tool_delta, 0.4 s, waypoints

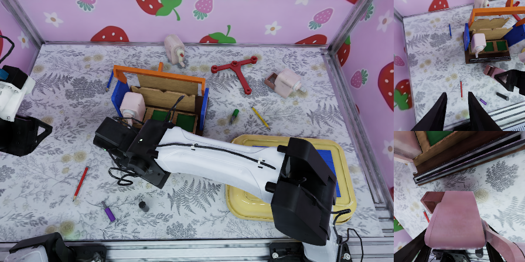R -120 606 215, -21 95 22, 86 29 -43, 78. L -322 454 243, 14 82 55, 97 0 -25, 35. Camera 696, 2 88 47, 100 -3 0

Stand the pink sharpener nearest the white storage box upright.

R489488494482473530458 L501500498500501499501
